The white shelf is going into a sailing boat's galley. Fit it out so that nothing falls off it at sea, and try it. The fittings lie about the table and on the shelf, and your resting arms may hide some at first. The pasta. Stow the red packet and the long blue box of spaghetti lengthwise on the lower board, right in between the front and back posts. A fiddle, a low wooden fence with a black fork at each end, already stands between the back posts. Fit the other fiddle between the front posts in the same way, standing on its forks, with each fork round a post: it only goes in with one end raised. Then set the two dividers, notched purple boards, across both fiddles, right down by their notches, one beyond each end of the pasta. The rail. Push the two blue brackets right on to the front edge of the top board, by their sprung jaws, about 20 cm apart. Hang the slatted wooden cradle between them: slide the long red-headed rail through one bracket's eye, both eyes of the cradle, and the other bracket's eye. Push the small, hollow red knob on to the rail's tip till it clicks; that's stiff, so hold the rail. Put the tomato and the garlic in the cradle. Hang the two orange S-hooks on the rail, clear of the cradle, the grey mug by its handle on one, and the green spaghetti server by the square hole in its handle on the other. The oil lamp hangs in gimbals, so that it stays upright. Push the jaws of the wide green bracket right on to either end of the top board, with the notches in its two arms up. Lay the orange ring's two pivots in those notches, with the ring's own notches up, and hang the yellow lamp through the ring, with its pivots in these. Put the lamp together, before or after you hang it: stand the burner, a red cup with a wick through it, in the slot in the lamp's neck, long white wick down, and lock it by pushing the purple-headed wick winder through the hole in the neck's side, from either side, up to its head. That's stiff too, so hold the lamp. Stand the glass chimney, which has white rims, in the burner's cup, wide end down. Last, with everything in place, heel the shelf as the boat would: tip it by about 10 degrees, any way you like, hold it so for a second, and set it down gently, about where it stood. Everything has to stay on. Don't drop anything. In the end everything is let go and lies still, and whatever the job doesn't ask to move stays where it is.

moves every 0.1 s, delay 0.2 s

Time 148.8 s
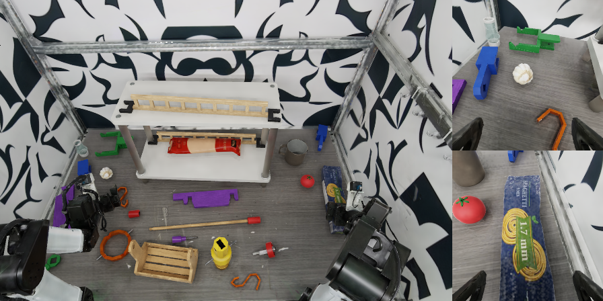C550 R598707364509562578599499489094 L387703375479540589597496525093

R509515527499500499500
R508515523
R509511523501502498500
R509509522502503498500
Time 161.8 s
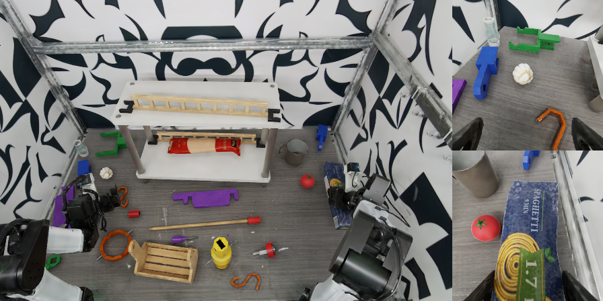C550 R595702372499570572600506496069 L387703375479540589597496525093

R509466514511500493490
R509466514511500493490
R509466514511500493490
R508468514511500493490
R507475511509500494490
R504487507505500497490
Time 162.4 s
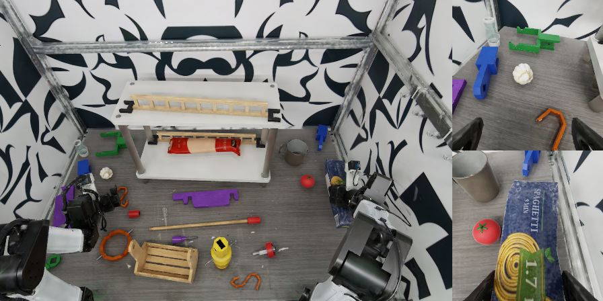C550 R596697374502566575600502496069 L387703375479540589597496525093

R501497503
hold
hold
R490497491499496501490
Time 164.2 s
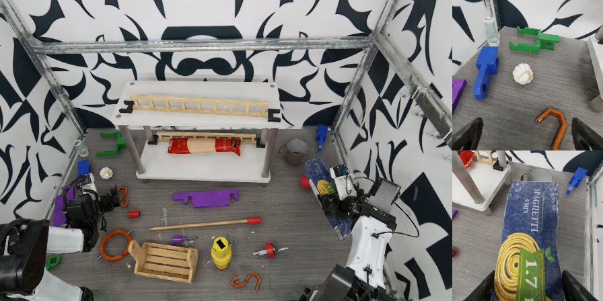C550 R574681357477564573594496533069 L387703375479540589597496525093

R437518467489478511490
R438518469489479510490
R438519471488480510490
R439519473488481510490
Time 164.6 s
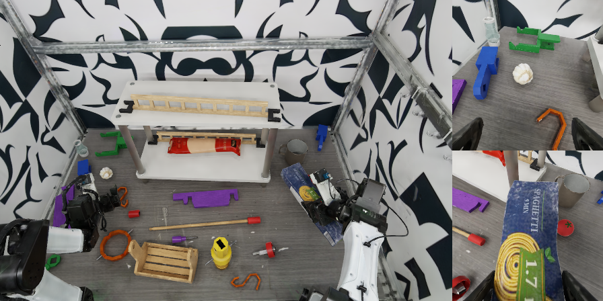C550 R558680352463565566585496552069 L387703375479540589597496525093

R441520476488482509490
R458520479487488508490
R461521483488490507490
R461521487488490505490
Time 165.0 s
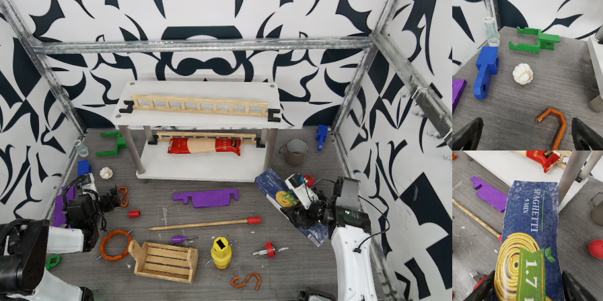C550 R541680349449565556572498569069 L387703375479540589597496525093

R454522489489488504490
R465521490489491503490
R469524495489493502490
R468526499490494501490
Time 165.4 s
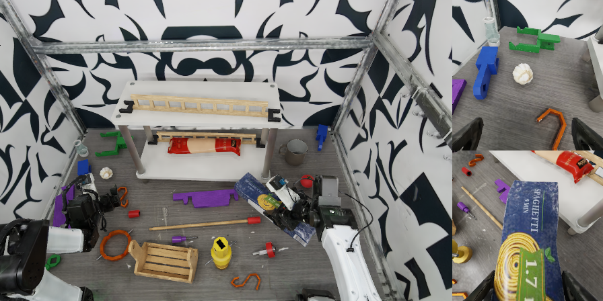C550 R527680347440564547562500579069 L387703375479540589597496525093

R460526501491491500490
R469523499491493500490
R472522503493495500490
R470519507494495499490
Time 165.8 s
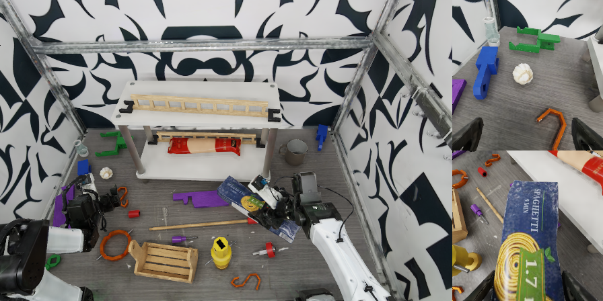C550 R516683348435565539553502585069 L387703375479540589597496525093

R462518511496493499490
R469515508496494500490
R470512512498495500490
R468511514498495500490
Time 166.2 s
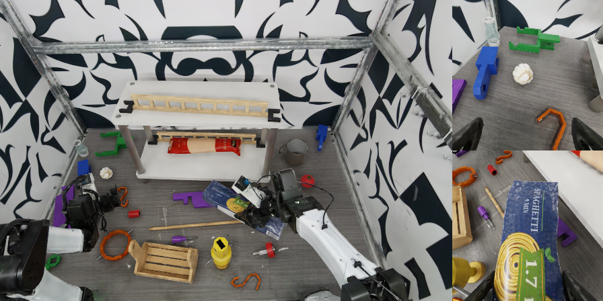C550 R505687350432566532545504589069 L387703375479540589597496525093

R462513518499493500490
R470512512498494500490
R471513512499495500490
R468513514499495500490
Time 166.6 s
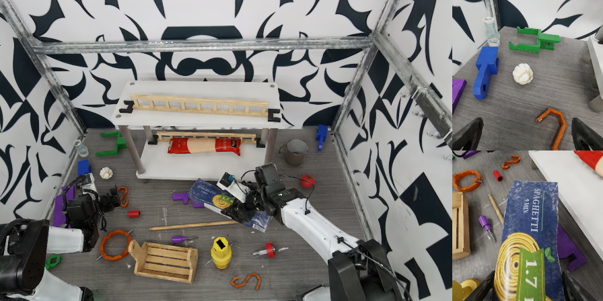C550 R495688354430565528539503592069 L387703375479540589597496525093

R463515516499494501490
R469514512499495501490
R476513510499497501490
R479512509499497500490
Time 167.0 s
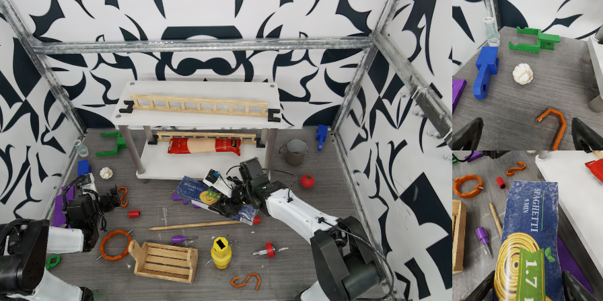C550 R485690359427564525533501594069 L387703375479540589597496525093

R479512510499497500490
R481512508498497500490
R485513506
R488513504498498499490
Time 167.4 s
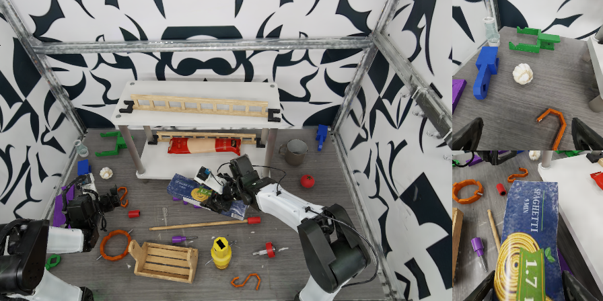C550 R479690362426562524530500595069 L387703375479540589597496525093

R489513503
R489513502498498499490
R489513502
R489513503
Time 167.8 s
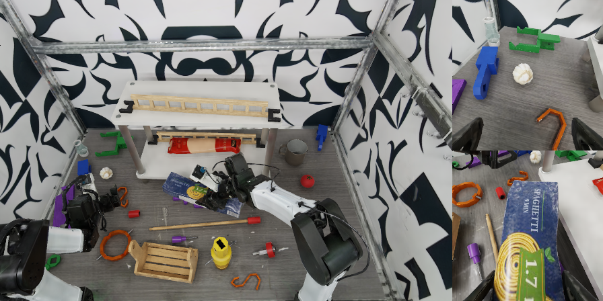C550 R476691364425562523529499596069 L387703375479540589597496525093

R492512502
R495512501497499499490
R498512500497500499490
R498512499497500499490
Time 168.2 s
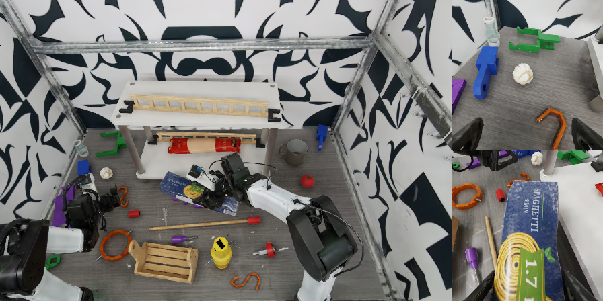C550 R474691365424561523528499596069 L387703375479540589597496525093

R498513499497500499490
R498513499497500499490
R499514498496500499490
R499514498496500498490
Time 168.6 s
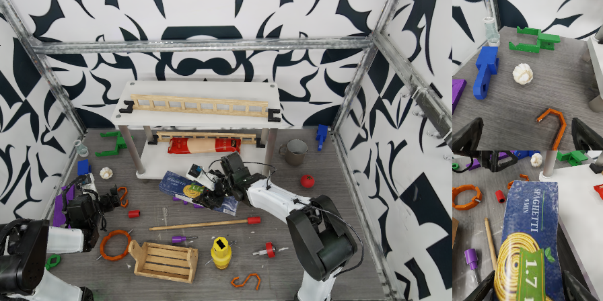C550 R473691365424561523528498596069 L387703375479540589597496525093

R499514497496500498490
R499515497496500498490
R499515497496500498490
R499515498496500498490
R499515497496500498490
R499515497496500498490
R499514498496500498490
R499515497496500498490
R499515497496500498490
R499515497496500498490
R499515498496500498490
R499515498496500498490
R499513497496500498490
R499510497497499499490
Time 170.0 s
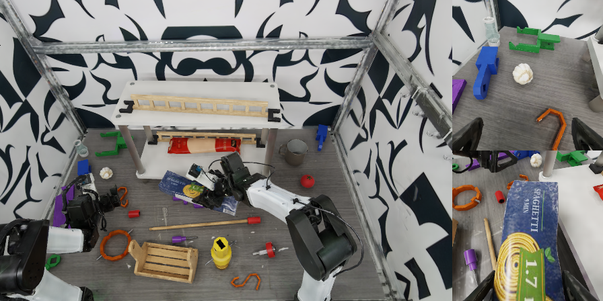C550 R473692365424561523528499596069 L387703375479540589597496525093

R499509497497499499490
R500509498497499499490
R500509497497499499490
R499509497497499499490
R500509497497499499490
R500509498497499499490
R499509497497499499490
R499509497497499499490
R499509497497499499490
R500509498497499499490
R499509497497499499490
R499508497
R499506497
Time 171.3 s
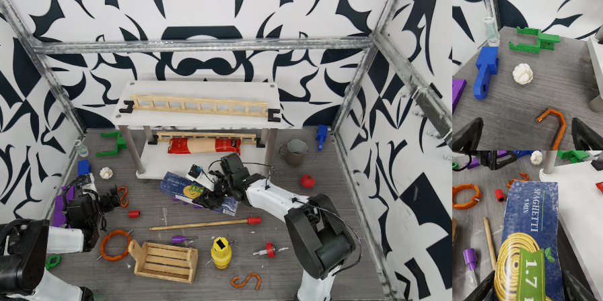C550 R473693365425562522528499596069 L387703375479540589597496525093

R500506498
R500505498
R499505498
R499504497
R500503497
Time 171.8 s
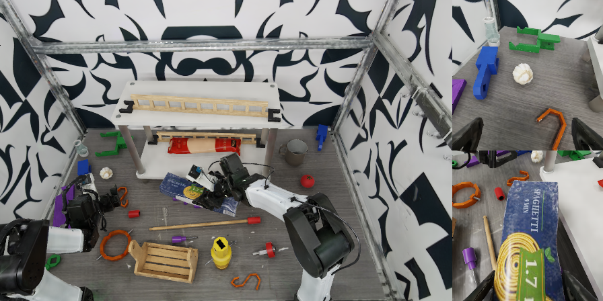C550 R473693365425562522528500596069 L387703375479540589597496525093

R500503497
R500503498
R500503497
R500503498
R500503497
R499503497
R500503498
R500503497
R500506491497497499490
R501508485495494499490
R502508496495493499490
R502508507494493500490
R501506520495494501490
R504504527496495501490
R505503527496496501490
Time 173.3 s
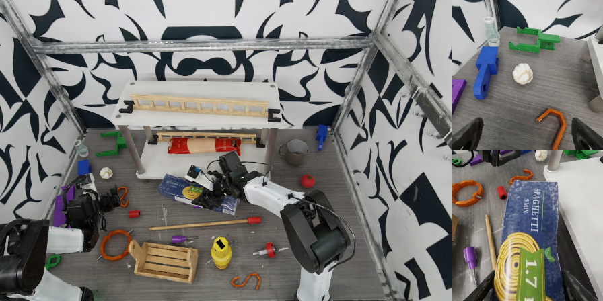C550 R472694369424562518524501597069 L387703375479540589597496525093

R503503524496495501490
R502505522495495502490
R502506521494494502490
R503510518494495502490
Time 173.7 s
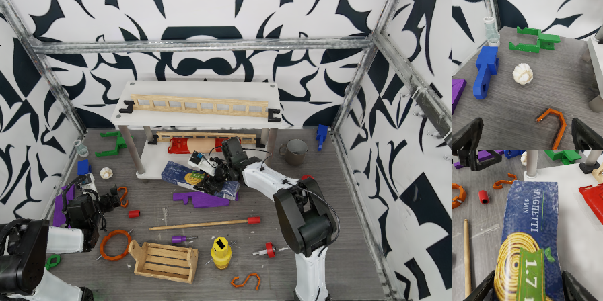C550 R473694382423561520524499597069 L387703375479540589597496525093

R504513514494495501490
R503522504495495501490
R502527496495495502490
R501524491496496502490
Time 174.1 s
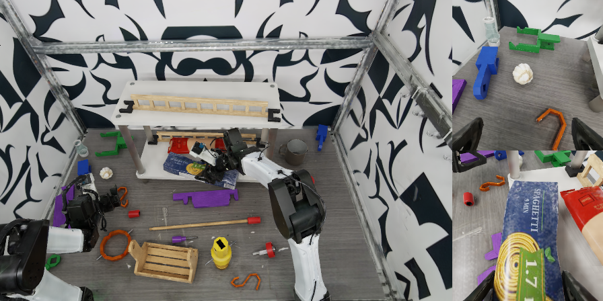C550 R473696392423560519523498597069 L387703375479540589597496525093

R501522491496496503490
R502521491496496503490
R502522491496496502490
R502518496495500501490
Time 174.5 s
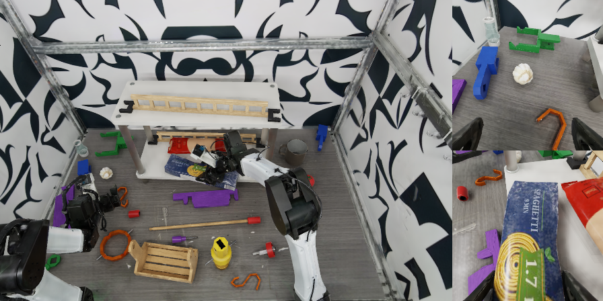C550 R473700392422560519522498597069 L387703375479540589597496525093

R503515502495503500490
R503516501494503499490
R504516499494502499490
R504517498495501499490
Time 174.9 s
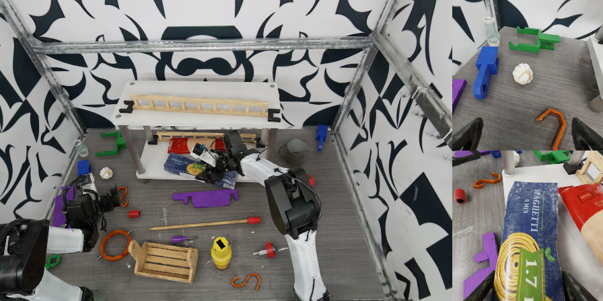C550 R472699393421558521523497597069 L387703375479540589597496525093

R504517497495501499490
R504517497495501498490
R504517497495501498490
R504517496495500498490
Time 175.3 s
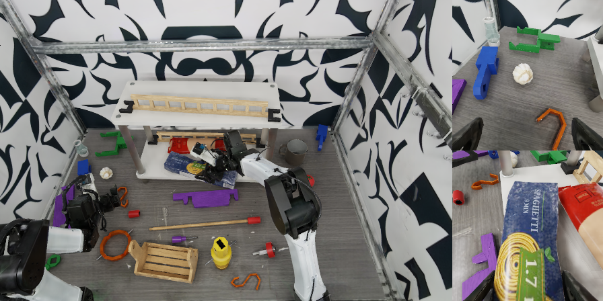C550 R472699394422558521524497597069 L387703375479540589597496525093

R504517496495500498490
R504517496495500498490
R504517496495500498490
R504517496495500498490
R504517496495500498490
R504516496495500498490
R504516496496500498490
R503515496496500498490
R503515496496500498490
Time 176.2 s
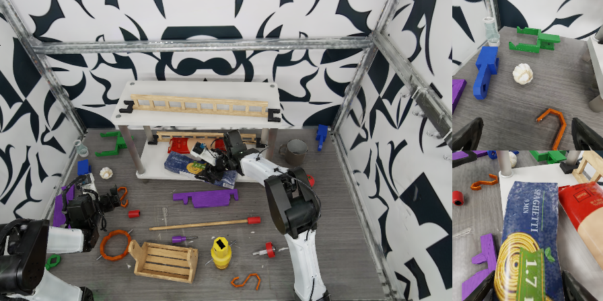C550 R472699394422558521525498597069 L387703375479540589597496525093

R504515496496500498490
R503515495496500498490
R503515495496500498490
R503515495496500498490
R504515495496500498490
R503515495496500498490
R503515496496500499490
R504515496496500498490
R503515495496500498490
R503515495496500498490
R503515495496500498490
R503515495496500499518
R504515496496500499518
R503515495496500499516
R505513493495501497500
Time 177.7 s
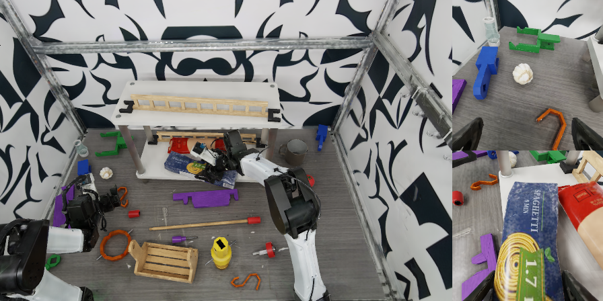C550 R472700395421557521524498597085 L387703375479540589597496525093

R506514492495501496500
R506515492494501495500
R507515492494501495500
R507514491494501495500
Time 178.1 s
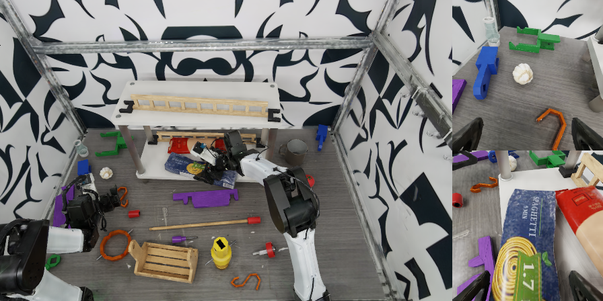C550 R472699395420556521523497597085 L387703375479540589597496525093

R506514491494501495500
R507515491494501495500
R507515491494501495500
R506515491494501495500
R506515491494501495500
R507514492494501495500
R507515492494501495500
R506514491494501495500
R506515491494501495500
R507515492494501495500
R507515492494502495500
R503504493495501501500
R500493494497501506500
R497483494499501510500
R496475495500501513500
R494467495501501514500
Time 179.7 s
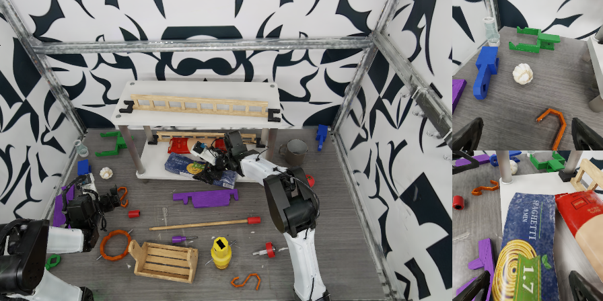C550 R471698396417551522523497597085 L387703375479540589597496525093

R493459496502501515500
R492452497503501517500
R491446497505501518500
R495453496504501513500
